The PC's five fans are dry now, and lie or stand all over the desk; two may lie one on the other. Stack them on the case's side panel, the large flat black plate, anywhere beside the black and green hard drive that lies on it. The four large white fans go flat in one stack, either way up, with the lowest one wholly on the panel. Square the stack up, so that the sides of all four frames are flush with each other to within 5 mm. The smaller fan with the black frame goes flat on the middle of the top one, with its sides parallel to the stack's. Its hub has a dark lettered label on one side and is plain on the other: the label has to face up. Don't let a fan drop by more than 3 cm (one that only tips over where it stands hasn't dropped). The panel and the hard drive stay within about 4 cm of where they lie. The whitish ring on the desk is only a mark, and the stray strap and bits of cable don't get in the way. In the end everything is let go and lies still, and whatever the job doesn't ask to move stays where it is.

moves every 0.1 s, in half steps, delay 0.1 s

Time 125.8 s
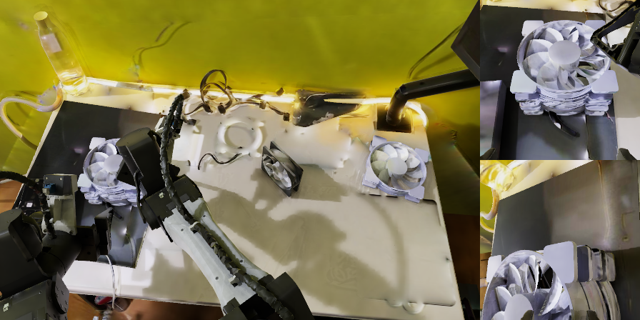C558 R452672351457562566578562493035 L435662320503556583600499497079

L503502496
L504500498
L506502497
L506500497
L503500496
R520490498 L501502496
R540480497 L503502496
R548450496500500500466 L506500497
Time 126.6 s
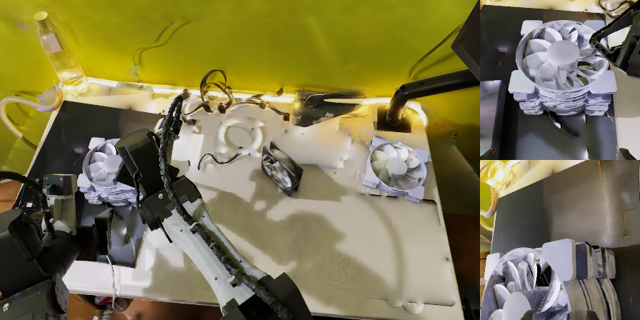C558 R452674350457563565578562492035 L435662319503556583600499497079

R546406498504500500466 L506500497
R548396500504502498486 L503500496
R564410500 L529492507498512496460
R581412502506504499500 L557484517493520491460
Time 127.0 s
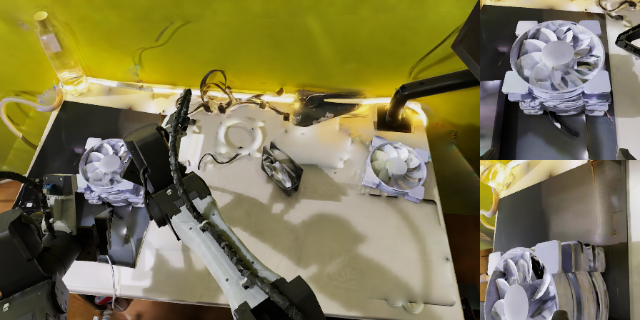C558 R456668349457564563578562491000 L435662320504556583600499496070

R597410504508504501500 L580476526490526487471
R581424504508504501500 L557486517491516489492
R577430505510504501500 L552494514488512487495
R577436501508502501500 L558496513486512488500
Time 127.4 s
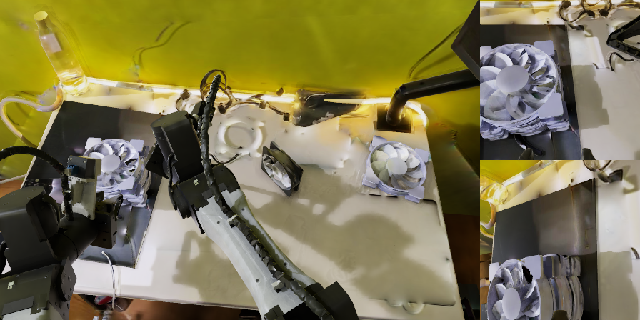C558 R469661350459564565578561488000 L446657324518557580598495482033

R589438499508502501500 L575484523486516486500
R569432502510502503500 L555484517489510489500
R577426505512504503500 L548492516487506490500
R579426502514502500500 L557498517485508490500
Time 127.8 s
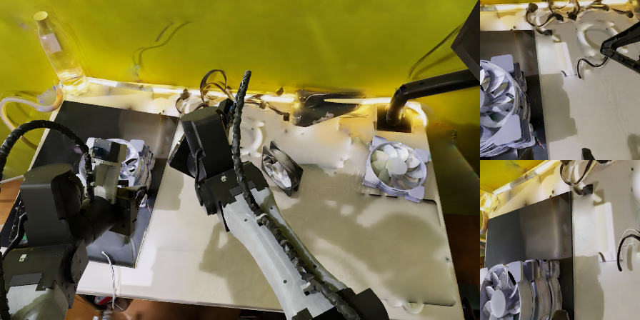C558 R480659349461566565578561486000 L457655329529559575595489472032

R589428499512502501500 L573492523485512490500
R571432501512502501500 L553496518489506491500
R575432503512502501500 L549498518489502491500
R578436496512502501500 L555498521487502492500
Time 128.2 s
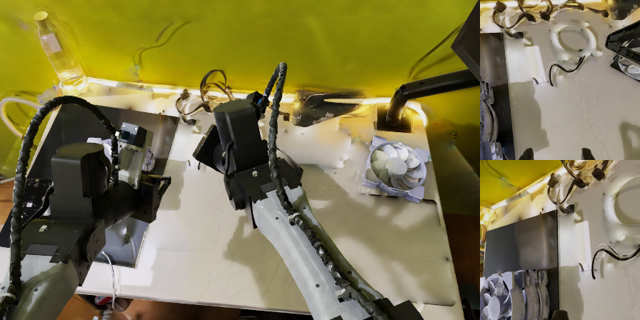C558 R491655350463564567578561484000 L468653332537562569592483466032

R590438493510502499500 L572494531487504492500
R572442495510502499500 L553494524491502493500
R574436497510502499500 L549498524491498495500
R575440491510502499500 L556500527489496495500
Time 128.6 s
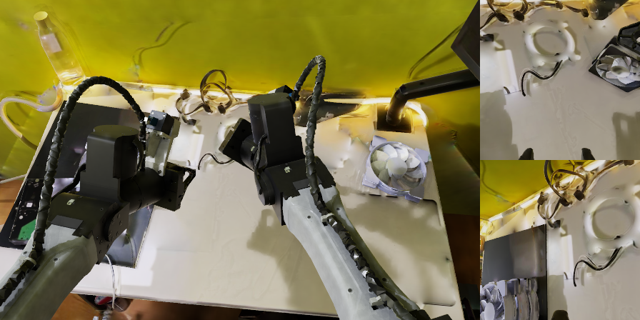C558 R503651351465564569577561483000 L479653335542565563590477463032

R587442487508502499500 L573498535487498496500
R571448489508500499500 L554500526489496495500
R577450490508502499500 L550500526489494495500
R579458486508502497500 L554502528489496495500
